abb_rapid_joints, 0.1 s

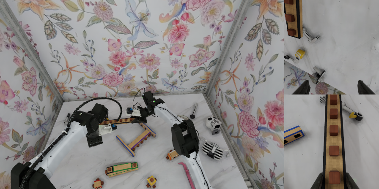R joints 22 144 126 -46 -43 -65, 487 20 74, 5 75 -66, 99 7 15, 31. L joints -24 98 88 -72 -18 48, 334 215 163, 26 23 -94, -90 -30 -32, 71. Camera -60 -28 866, 70 -3 -72, -6 -100 -2
T_ROB_R: MoveAbsJ [22.4,143.8,126.4,-45.7,-43.0,-65.0], vmax, fine, tool0;
T_ROB_R: g_MoveTo 31.2;
T_ROB_L: MoveAbsJ [-23.6,97.8,88.2,-71.6,-17.9,47.9], vmax, fine, tool0;
T_ROB_L: g_MoveTo 70.9;

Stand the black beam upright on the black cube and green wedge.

T_ROB_R: MoveAbsJ [24.7,138.3,120.9,-40.6,-45.9,-71.4], vmax, fine, tool0;
T_ROB_R: g_MoveTo 0.0;
T_ROB_L: MoveAbsJ [-22.6,98.0,88.6,-68.2,-20.1,49.5], vmax, fine, tool0;
T_ROB_L: g_MoveTo 71.2;
